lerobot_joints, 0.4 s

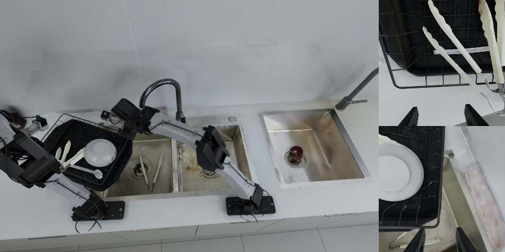R joints 61 135 129 -46 3 -16, 307 213 164, 35 51 -78, 92 -32 21, 37. L joints 50 101 90 -80 1 72, 207 554 164, 2 -1 -100, -38 -93 0, 55. Camera -187 -38 942, 54 -3 -84, -4 -100 1
{"right_j1.pos": 60.6, "right_j2.pos": 134.8, "right_j3.pos": 129.4, "right_j4.pos": -46.2, "right_j5.pos": 3.3, "right_j6.pos": -15.9, "right_grip.pos": 39, "left_j1.pos": 50.2, "left_j2.pos": 100.6, "left_j3.pos": 90.5, "left_j4.pos": -80.0, "left_j5.pos": 1.2, "left_j6.pos": 72.2, "left_grip.pos": 58}

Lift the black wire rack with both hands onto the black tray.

{"right_j1.pos": 60.7, "right_j2.pos": 135.3, "right_j3.pos": 129.2, "right_j4.pos": -43.9, "right_j5.pos": 5.2, "right_j6.pos": -16.0, "right_grip.pos": 39, "left_j1.pos": 50.1, "left_j2.pos": 101.6, "left_j3.pos": 89.7, "left_j4.pos": -79.3, "left_j5.pos": 1.1, "left_j6.pos": 71.3, "left_grip.pos": 59}
